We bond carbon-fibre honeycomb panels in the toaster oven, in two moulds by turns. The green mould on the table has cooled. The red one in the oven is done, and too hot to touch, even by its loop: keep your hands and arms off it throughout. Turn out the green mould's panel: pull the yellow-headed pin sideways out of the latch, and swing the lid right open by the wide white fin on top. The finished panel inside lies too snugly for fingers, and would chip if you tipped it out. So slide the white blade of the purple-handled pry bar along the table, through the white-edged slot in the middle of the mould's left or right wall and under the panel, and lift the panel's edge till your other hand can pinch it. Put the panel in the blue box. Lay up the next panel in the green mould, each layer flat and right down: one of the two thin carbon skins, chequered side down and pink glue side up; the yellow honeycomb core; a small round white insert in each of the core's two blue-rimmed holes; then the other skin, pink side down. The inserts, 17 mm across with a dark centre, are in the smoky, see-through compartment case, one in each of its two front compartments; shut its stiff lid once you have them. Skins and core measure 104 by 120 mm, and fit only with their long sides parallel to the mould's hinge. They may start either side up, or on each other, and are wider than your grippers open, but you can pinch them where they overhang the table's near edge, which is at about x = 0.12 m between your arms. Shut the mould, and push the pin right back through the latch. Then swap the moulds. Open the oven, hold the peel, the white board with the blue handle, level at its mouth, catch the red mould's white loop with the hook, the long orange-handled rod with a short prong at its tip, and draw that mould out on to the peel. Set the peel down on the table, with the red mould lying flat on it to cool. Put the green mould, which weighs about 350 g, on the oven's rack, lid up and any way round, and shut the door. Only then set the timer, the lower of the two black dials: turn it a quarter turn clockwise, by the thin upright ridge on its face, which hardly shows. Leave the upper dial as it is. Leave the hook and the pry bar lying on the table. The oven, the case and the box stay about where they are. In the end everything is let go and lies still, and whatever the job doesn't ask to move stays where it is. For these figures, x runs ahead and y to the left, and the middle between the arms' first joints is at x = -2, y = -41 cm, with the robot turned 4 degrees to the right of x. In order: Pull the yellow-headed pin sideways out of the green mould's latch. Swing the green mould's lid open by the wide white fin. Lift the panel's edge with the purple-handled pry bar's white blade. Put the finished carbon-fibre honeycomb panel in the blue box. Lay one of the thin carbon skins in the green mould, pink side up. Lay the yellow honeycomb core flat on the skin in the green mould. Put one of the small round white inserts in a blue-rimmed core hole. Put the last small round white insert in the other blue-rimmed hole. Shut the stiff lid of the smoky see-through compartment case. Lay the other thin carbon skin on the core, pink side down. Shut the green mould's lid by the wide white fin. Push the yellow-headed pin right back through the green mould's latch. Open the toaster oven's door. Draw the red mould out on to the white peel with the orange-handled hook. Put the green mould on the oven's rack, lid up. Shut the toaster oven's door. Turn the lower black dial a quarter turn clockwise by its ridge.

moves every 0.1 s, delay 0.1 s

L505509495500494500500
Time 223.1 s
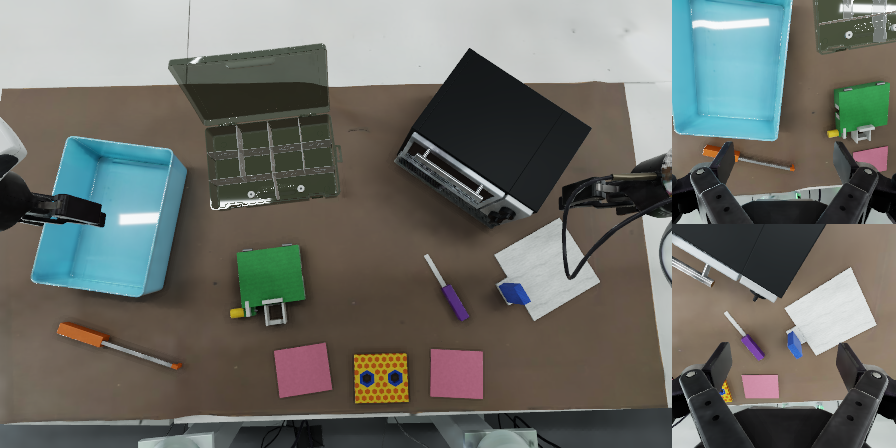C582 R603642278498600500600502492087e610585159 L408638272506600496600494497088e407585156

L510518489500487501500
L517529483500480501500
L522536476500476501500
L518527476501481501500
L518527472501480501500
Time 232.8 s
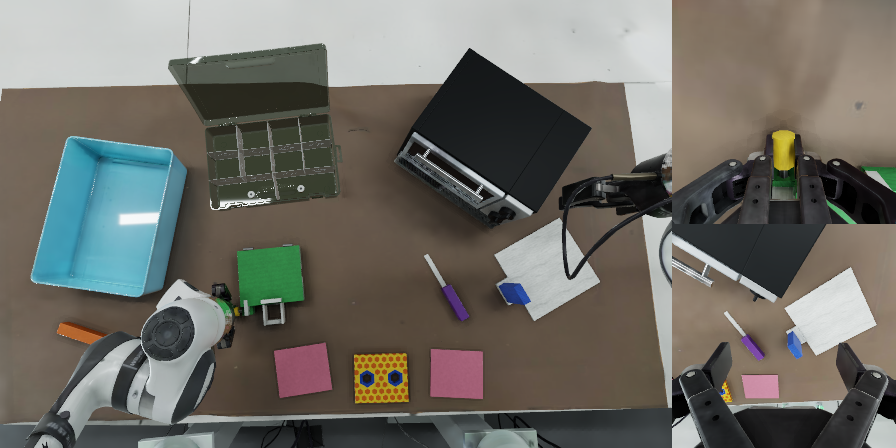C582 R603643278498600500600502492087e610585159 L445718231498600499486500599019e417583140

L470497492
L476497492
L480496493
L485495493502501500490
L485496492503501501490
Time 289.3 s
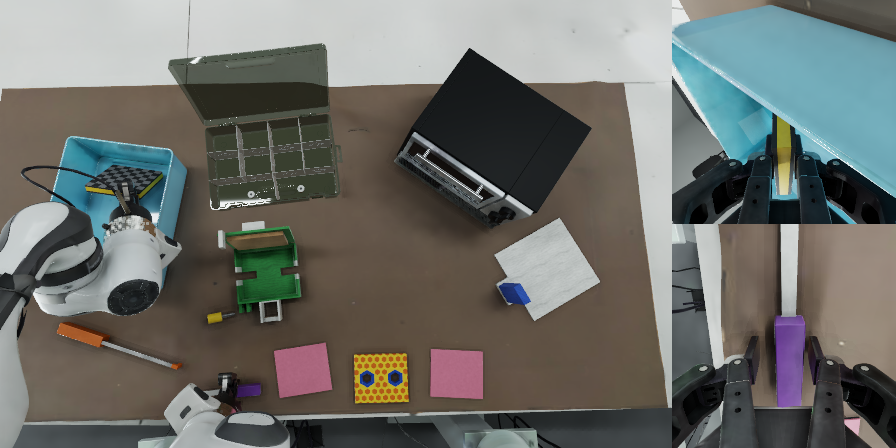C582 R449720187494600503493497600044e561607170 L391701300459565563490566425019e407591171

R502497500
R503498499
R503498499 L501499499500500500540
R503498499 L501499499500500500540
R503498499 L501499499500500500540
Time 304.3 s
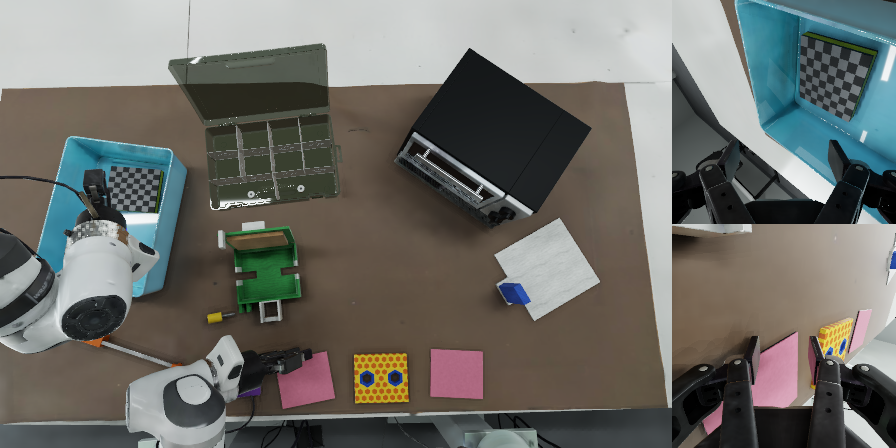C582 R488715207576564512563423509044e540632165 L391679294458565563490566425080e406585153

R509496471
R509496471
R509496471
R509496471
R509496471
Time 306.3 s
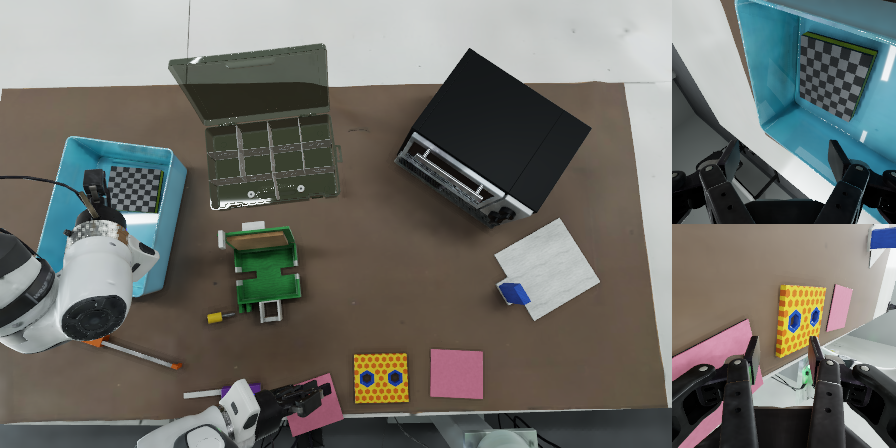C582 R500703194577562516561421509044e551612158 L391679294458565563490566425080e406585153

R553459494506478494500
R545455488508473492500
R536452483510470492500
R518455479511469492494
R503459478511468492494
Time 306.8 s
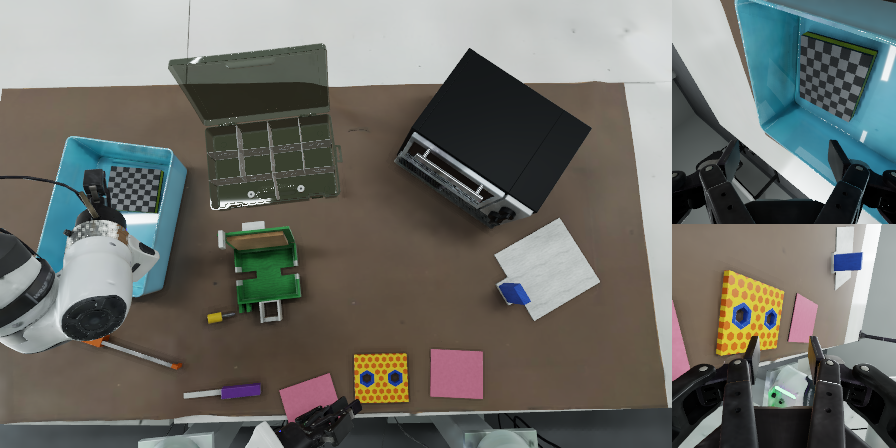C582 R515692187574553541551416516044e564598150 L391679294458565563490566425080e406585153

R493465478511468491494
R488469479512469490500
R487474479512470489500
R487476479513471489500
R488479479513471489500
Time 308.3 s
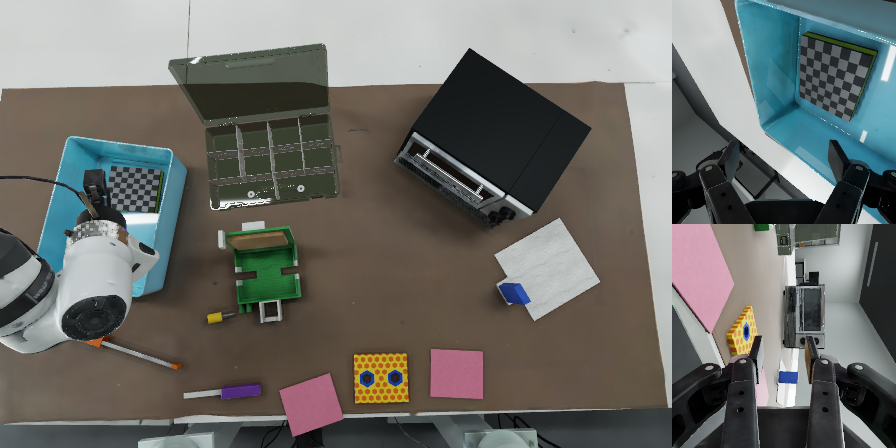C582 R505698160511512599506401511038e562599130 L391679294458565563490566425080e406585153

R471531490509483497500
R475523491507487498500
R476522492507488499500
R475518493506490500500
R474515494506491501500
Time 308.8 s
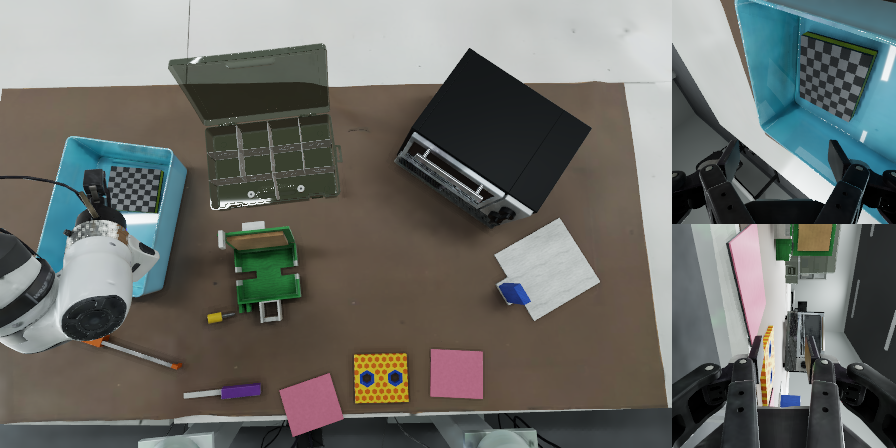C582 R501711158496506600499400506038e553607129 L391679294458565563490566425080e406585153

R475513494506492501500
R475510494505493502500
R476507494505494502500
R476503494505494502500
R477499494504495502500
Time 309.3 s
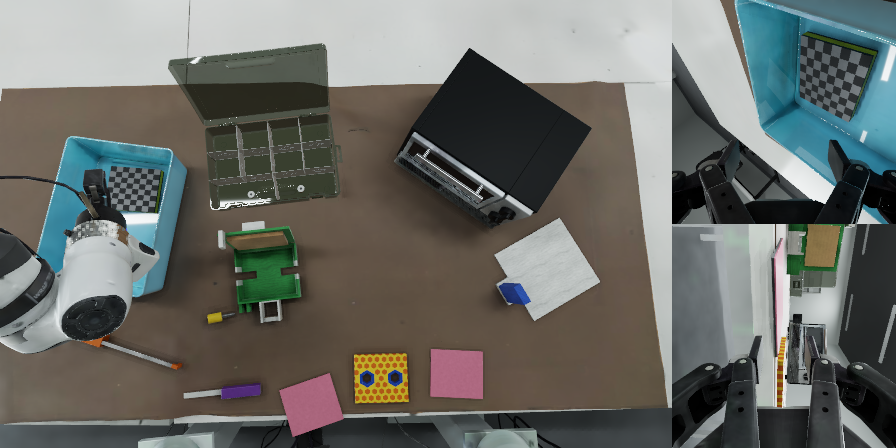C582 R499719157491504599497400504038e548612128 L391679294458565563490566425080e406585153

R478498494504495502500
R478497494504495503500
R478498494505495503500
R479499495505495503500
R480497495504496503500
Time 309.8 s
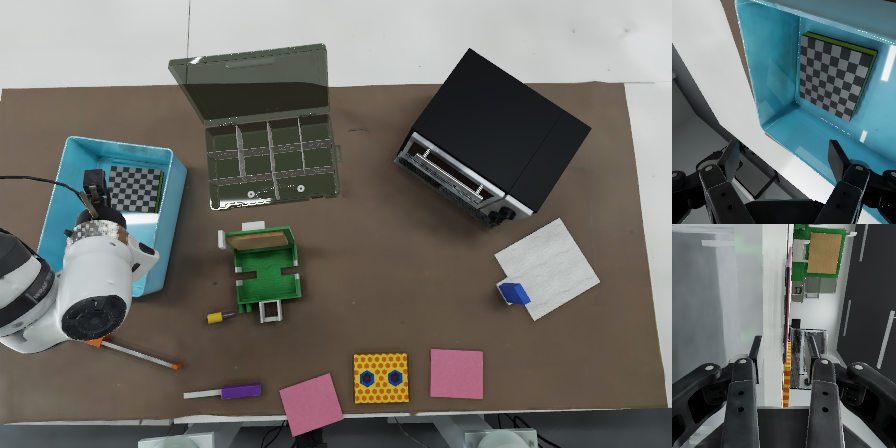C582 R498721157488504599496400503038e546614127 L391679294458565563490566425080e406585153

R480495495504497503500
R481492495504497503500
R480490495504497503500
R481489495504497503500
R481489495504497503500
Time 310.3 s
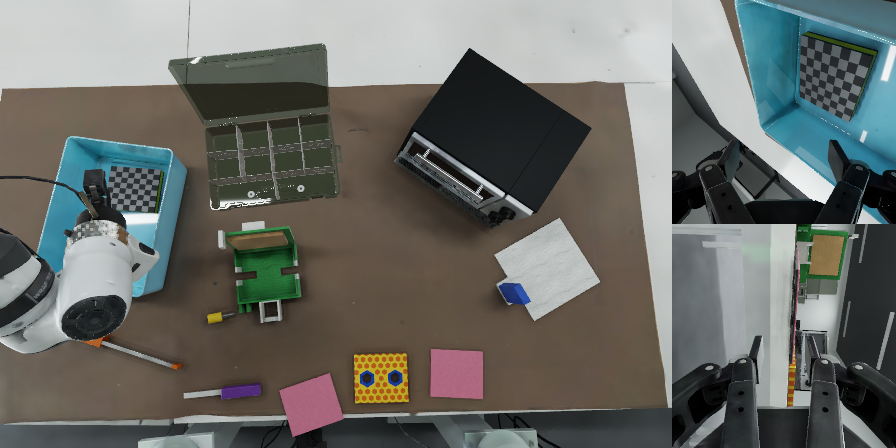C582 R497722157487503599496400503038e545616127 L391679294458565563490566425080e406585153

R485491496504498502500
R490494497503499501500
R495498499
hold
hold
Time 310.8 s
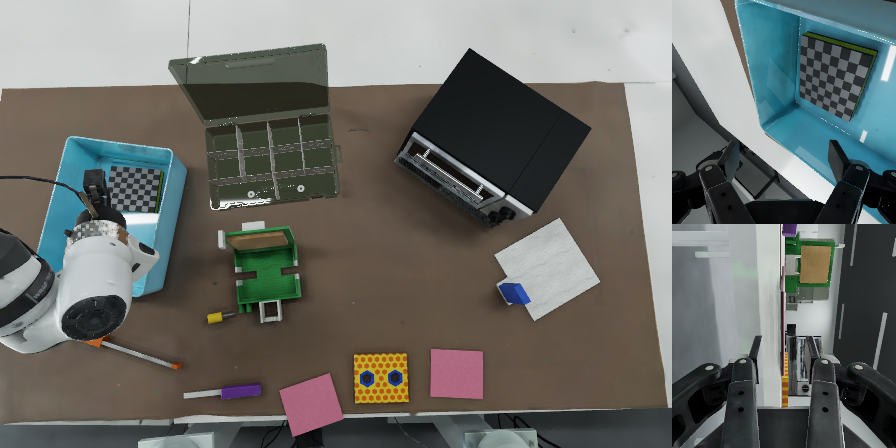C582 R493720155485500599499400499038e545617126 L391679294458565563490566425080e406585153

hold
hold
hold
hold
hold
hold
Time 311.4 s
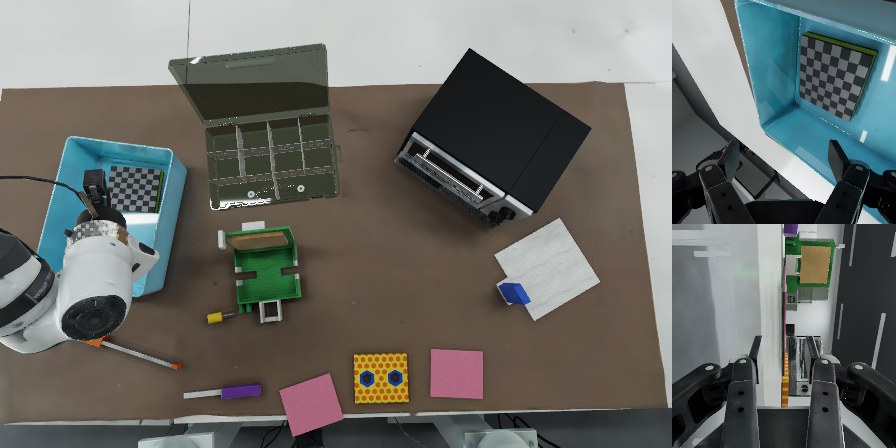C582 R493721156485499599499400499038e544617126 L391679294458565563490566425080e406585153

hold
hold
R500498500499496500500
R500498501499492500500
R501498501499487500500
R504498501499483500500
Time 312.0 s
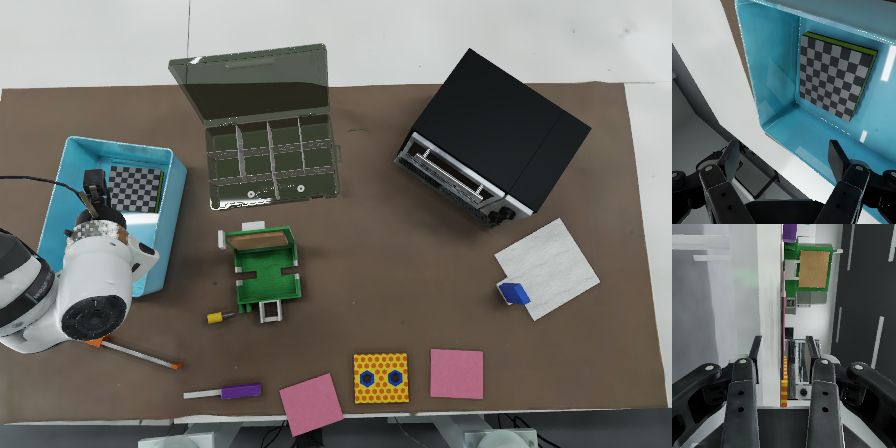C582 R491720155481498598498400498038e545617126 L391679294458565563490566425080e406585153

R506498502498486500500
R508497502498491501500
R506497507497495502500
R502497511497497503500
R500499519496498503500
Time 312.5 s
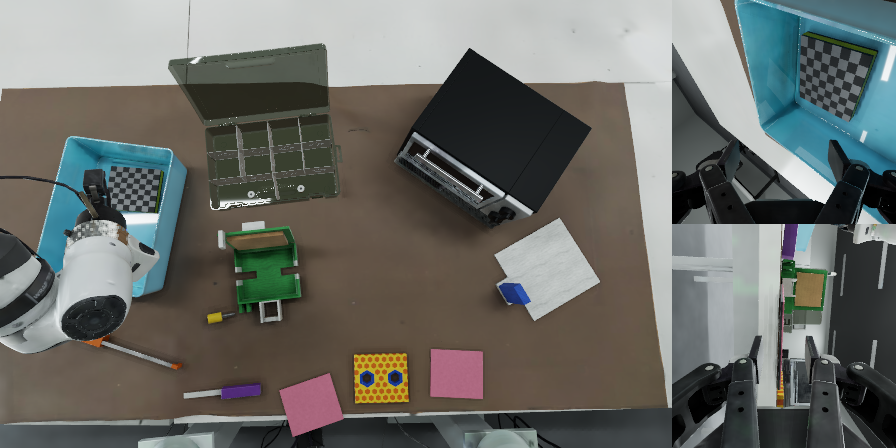C582 R491720156470497595496400496038e546614126 L391679294458565563490566425080e406585153

R499500526496499503500
R499501529496499503500
R499501527496500503500
R501501522496499502500
R502500514497499502500
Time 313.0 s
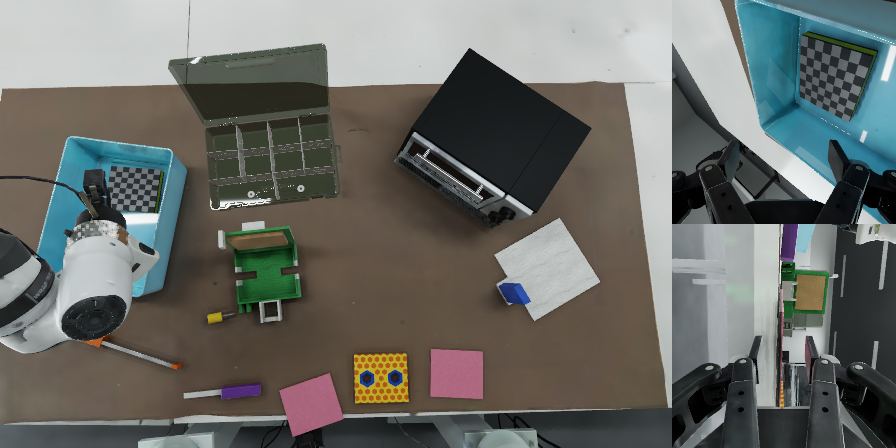C582 R489720163470497595497400496038e547614129 L391679294458565563490566425080e406585153

R503500511497499502500
R503500510497499502500
R502500511497499502500
R502500513496499502500
R502500514496499502500
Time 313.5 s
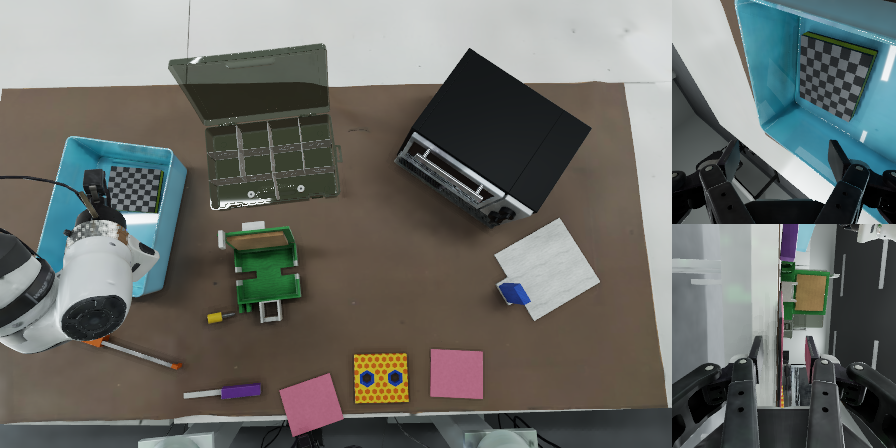C582 R488720167470497595497400496038e546613131 L391679294458565563490566425080e406585153

R503500512496499502500
R504500509497499501500
R505500506497499501500
R505500504497498501500
R505500503497498501500
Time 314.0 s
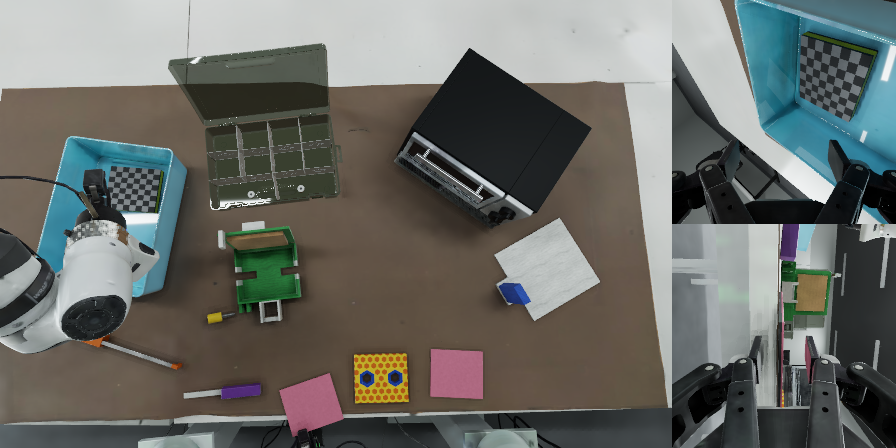C582 R487720169470497595498400496038e547613132 L391679294458565563490566425080e406585153

R505500504497499501500
R505499504497499502500
R503499503498499502500
R502499502
hold
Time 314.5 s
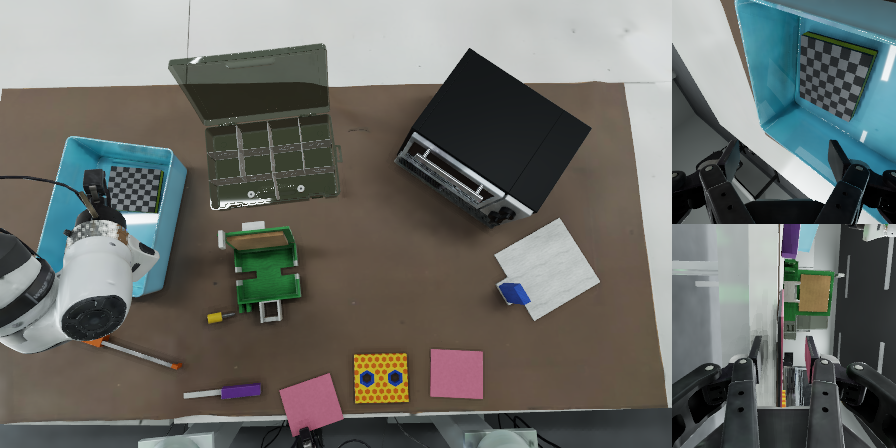C582 R488719170469499595498400499038e548611132 L391679294458565563490566425080e406585153

hold
R499502499
R499502499
R499502499
R499502499
R499502499
R499502499
R499502499
R499502499500501500462
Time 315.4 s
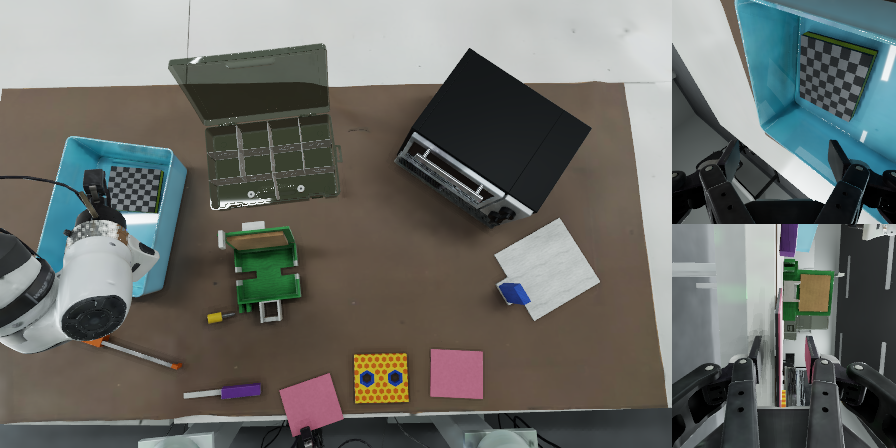C582 R488719170468499595499400499038e549611132 L391679294458565563490566425080e406585153

R499502499500501500462
R499502499500501500463
R499502499500501500480
R499502499500501500495
R499502499500501500495
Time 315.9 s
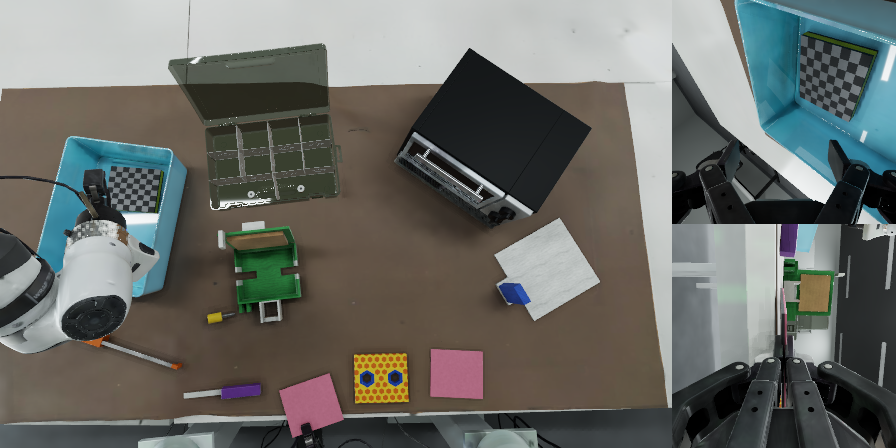C582 R488720170468500595499400499005e548611132 L391679294458565563490566425080e406585153

R499501499500501500495
hold
hold
hold
hold
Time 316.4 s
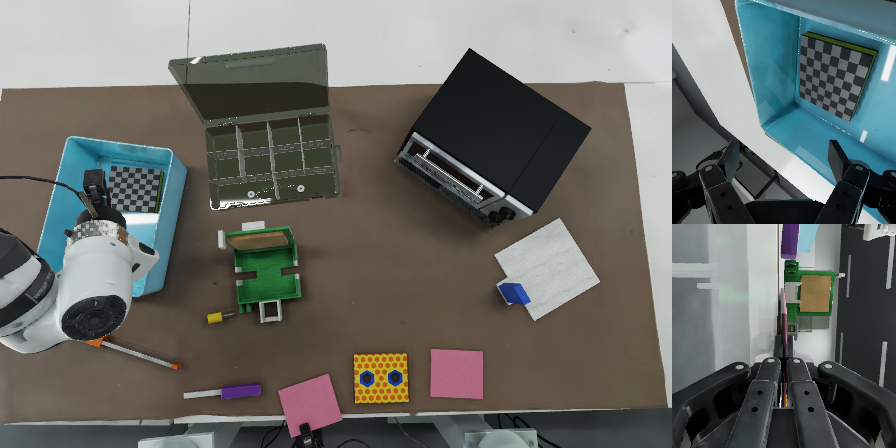C582 R488720170469500595499400499005e548611132 L391679294458565563490566425080e406585153

hold
R502500500
R502500500
R502500500
R502500500
R502500500
R502500500
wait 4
R501496499
R501492498
R501481497
R501470495
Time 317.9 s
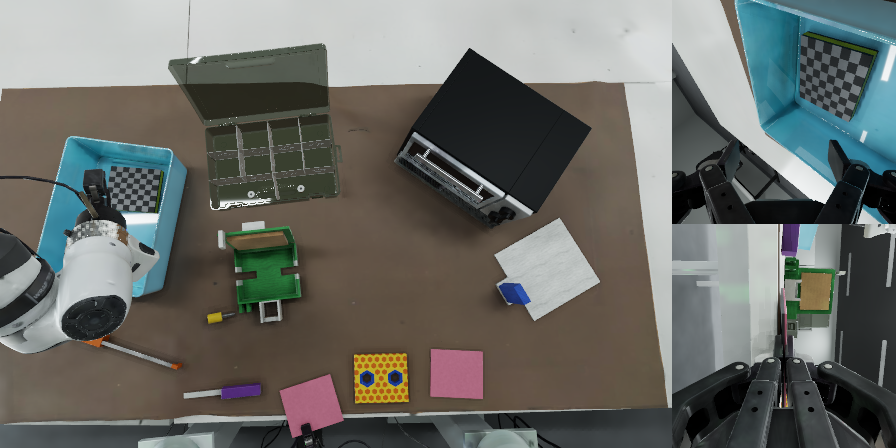C582 R489720169470500595499400499005e549610133 L391679294458565563490566425080e406585153

R494458511496500499495
R488449528491501498495
R486449542488501498495
R487452550487501498495
R490456550487500498495
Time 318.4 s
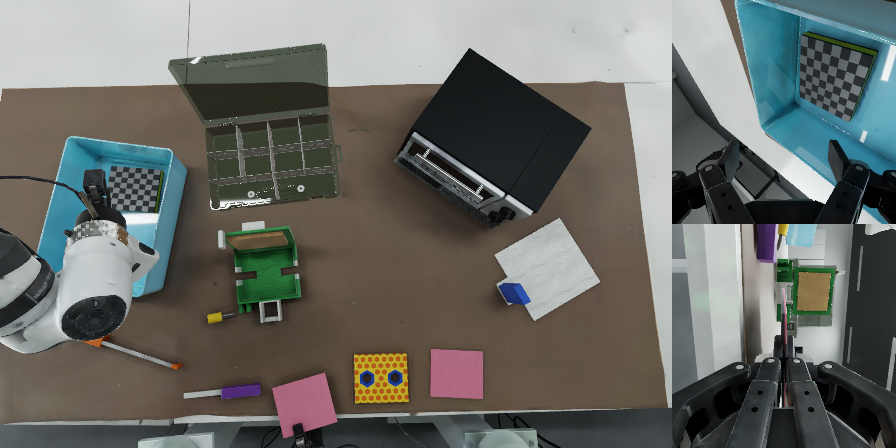C582 R483709176475509596498400509005e557603136 L391679294458565563490566425080e406585153

R493467536491498498495
R492471534492497498495
R491473534492497497495
R488472539490497497495
R489473534492497498495
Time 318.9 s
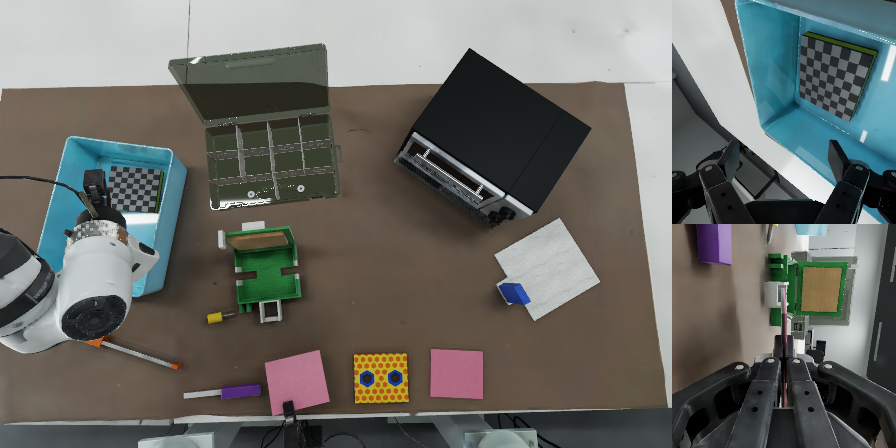C582 R480702188478521595497402521005e568594142 L391679294458565563490566425080e406585153

R487471537492498498495
R486471538492498498495
R485472541490499498495
R489476535492499498495
R490477537491500498495
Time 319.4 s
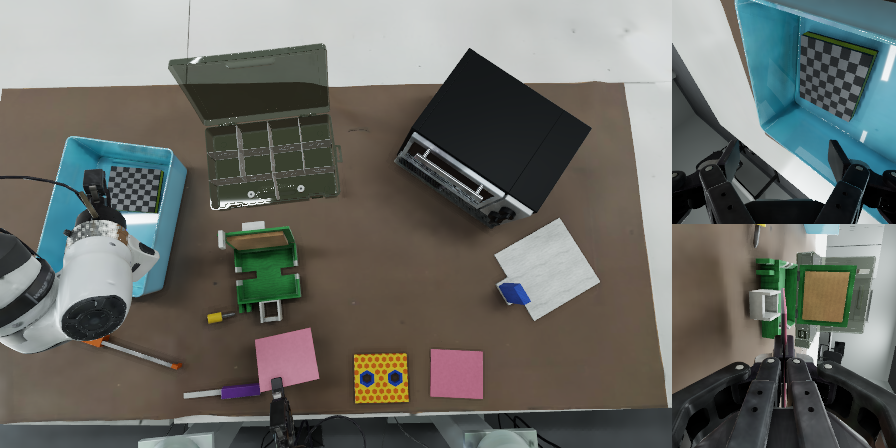C582 R474694203480534592495406534005e574591146 L391679294458565563490566425080e406585153

R490479538490500498495
R488479542488500498495
R490480536491499498495
R490482539491500498495
R490485539490500498495
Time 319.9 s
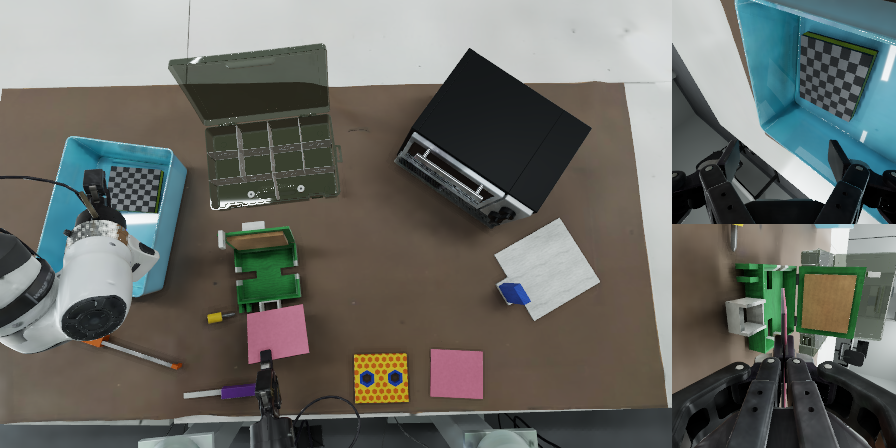C582 R470691216483545588495411545005e576590150 L391679294458565563490566425080e406585153

R488487543489500498495
R488490537491499498495
R486496541490500498495
R485501542490500497495
R483503545489500497495
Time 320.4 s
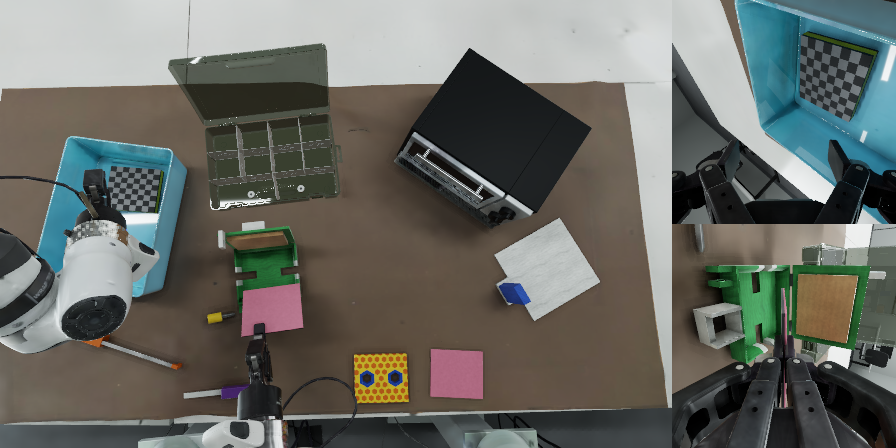C582 R467687229487556582495418556005e576592154 L391679294458565563490566425080e406585153

R484503541491499498495
R485504538492499499495
R487505532493499499495
R489504527494498499495
R490502524496498499495
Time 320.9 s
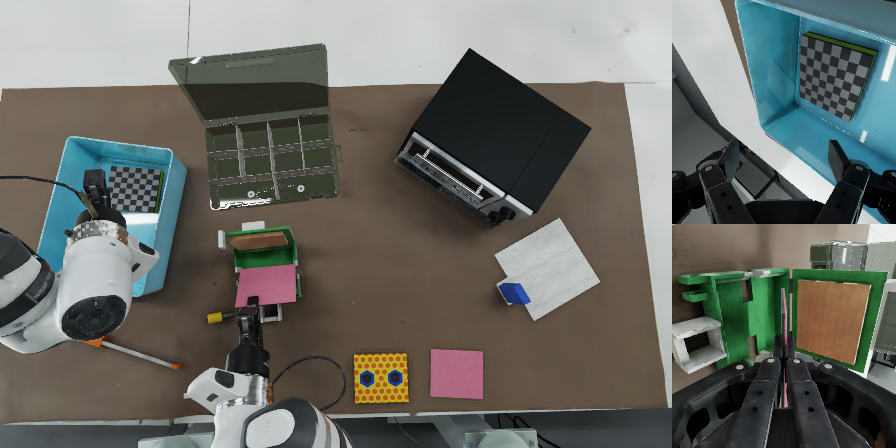C582 R463690241491566574495425566005e571596161 L391679294458565563490566425080e406585153

R491500521497498499495
R493499518497498499495
R493498516498498499495
R494498516498497500495
R495498516498497500495
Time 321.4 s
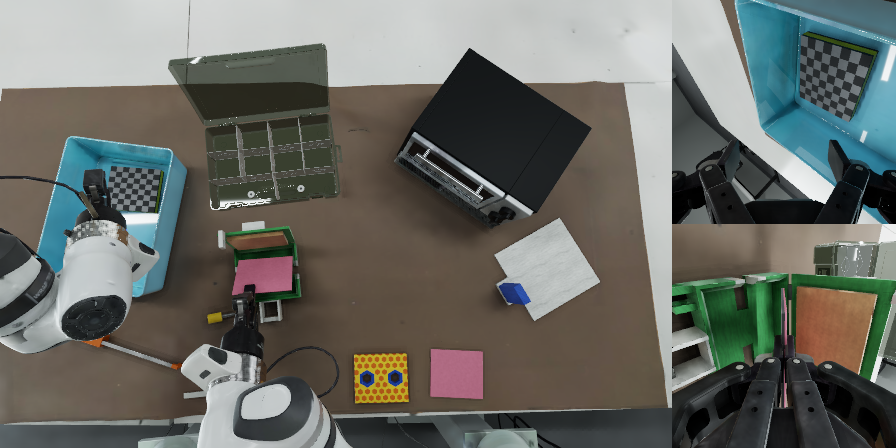C582 R461692246492570571495429570005e569599165 L391679294458565563490566425080e406585153

R496498516498498500495
R496497513
R496496510
R497496507500497499495
R498495506500497499495
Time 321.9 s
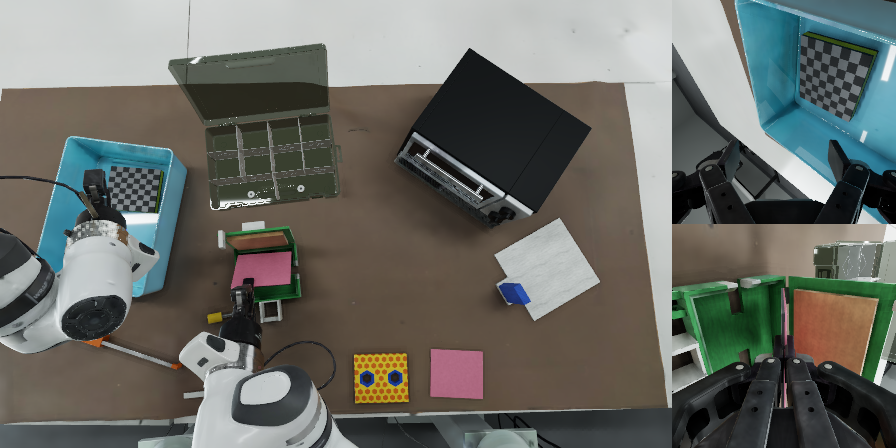C582 R460693249493572569496430572005e568600167 L391679294458565563490566425080e406585153

R498494505501497499495
R499495505
R499497503
R500498502
hold
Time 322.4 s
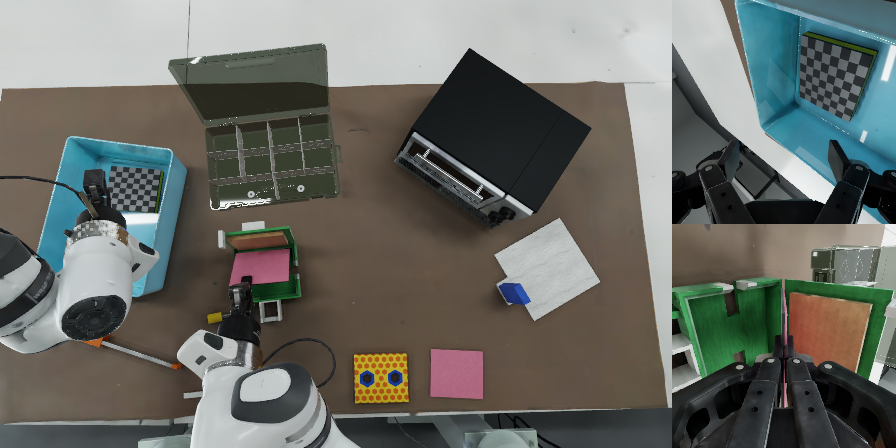C582 R460692250492572569494430571005e568601167 L391679294458565563490566425080e406585153

hold
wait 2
R502506501500499501495
R503512502500498502495
R504517502
R505521502
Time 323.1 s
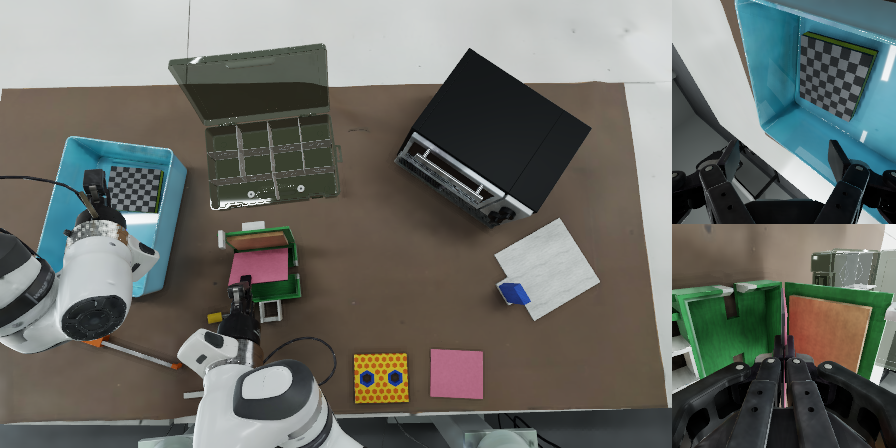C582 R459693251490572569493430572005e568601168 L391679294458565563490566425080e406585153

R504521500
R503519499
R502516499
R502514499
R502514499
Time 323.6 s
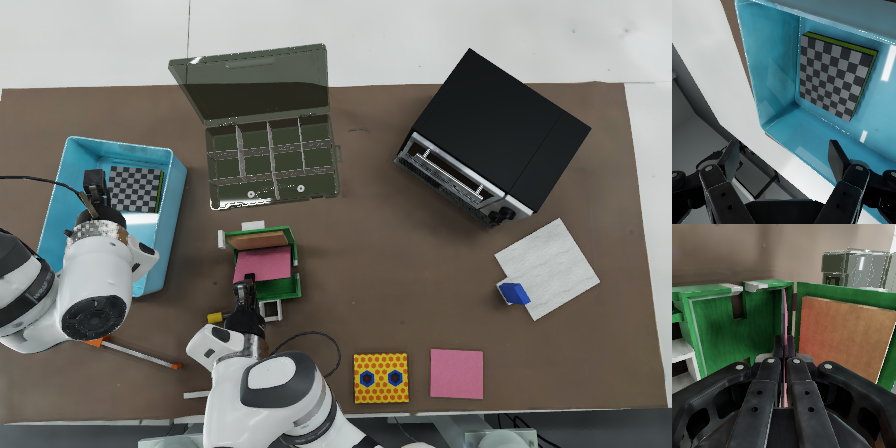C582 R460698252489572569491431571005e567602169 L391679294458565563490566425080e406585153

R502517499
R502518499
R502516499
R502513499
R502507499
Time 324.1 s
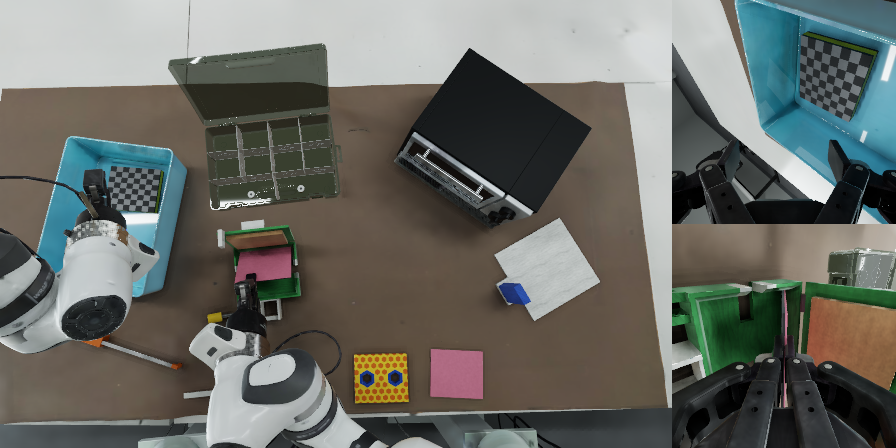C582 R460702252490572568491431572005e566603170 L391679294458565563490566425080e406585153

R501503499502502502495
R501502499501502502495
R501502499
R501502499
R501502498
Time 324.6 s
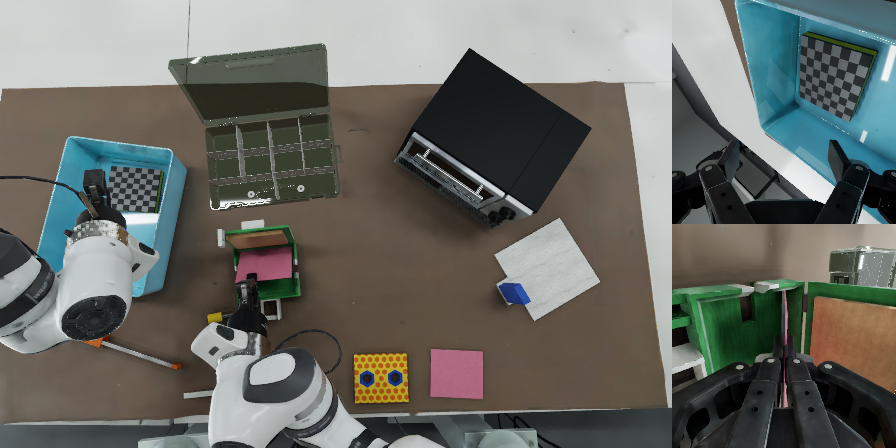C582 R460702252489572569493430571005e566603170 L391679294458565563490566425080e406585153

R501502498
R501502498
R501502498
R501502499
R501501499
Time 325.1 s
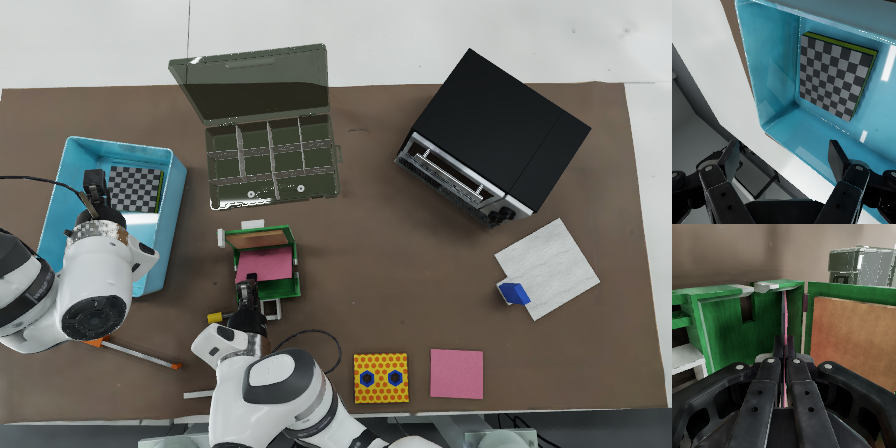C582 R460702252489571569493430571005e565603170 L391679294458565563490566425080e406585153

R501501499
R501501499
R501501499500500500540
R501501499500500500540
R501501499500500500540
R500498501500500500540
R498495502501499500540
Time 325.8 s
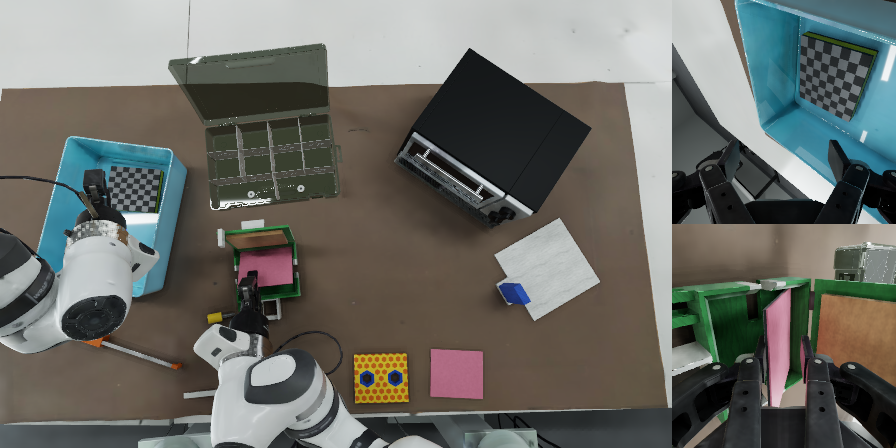C582 R461704251490572569493431572037e565603170 L391679294458565563490566425080e406585153

R498495502501499500536
R498495502501499500523
R499495502501500500510
R499495502
R499495502
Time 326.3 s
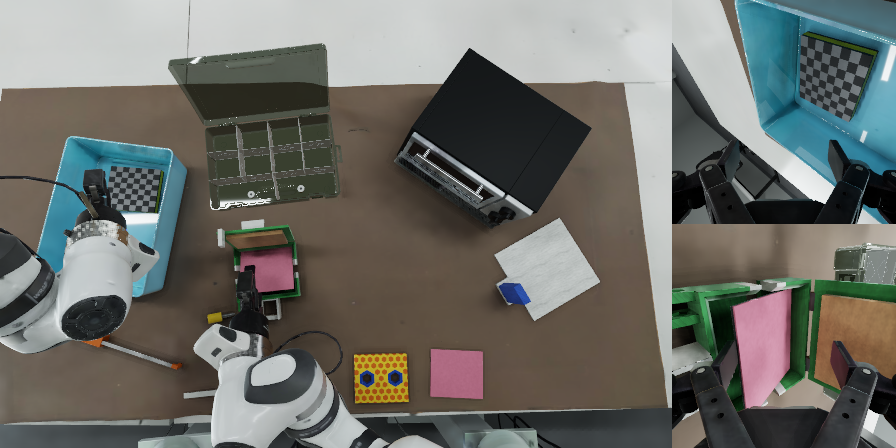C582 R460703251489572569494430572079e565603170 L391679294458565563490566425080e406585153

R500496502
R500498501
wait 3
R501498498
R502496496
R502491491
